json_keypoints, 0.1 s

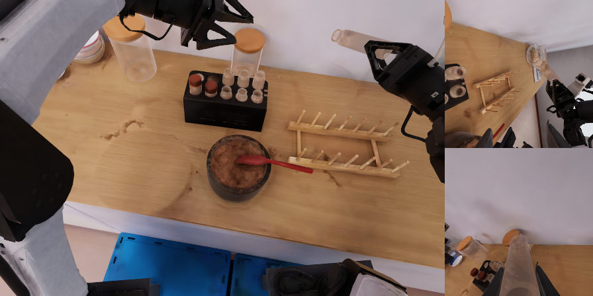R 373 -300 280, 95 26 -15, 15 -86 -49, 29. L 433 -65 280, 7 -91 -41, -20 -42 89, 49. Camera 52 0 556, 46 -7 -89, -7 -100 4
{"right": {"points": [258.0, -331.0, 297.5, 368.7, -278.8, 291.8, 376.4, -321.1, 267.4]}, "left": {"points": [424.4, 43.9, 329.0, 426.0, -79.6, 310.3, 440.2, -50.7, 249.0]}}

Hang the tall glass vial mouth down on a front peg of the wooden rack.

{"right": {"points": [255.9, -355.5, 298.7, 371.8, -326.8, 274.0, 370.0, -366.4, 257.2]}, "left": {"points": [433.2, 38.2, 303.4, 435.3, -79.4, 266.5, 458.2, -51.8, 223.0]}}
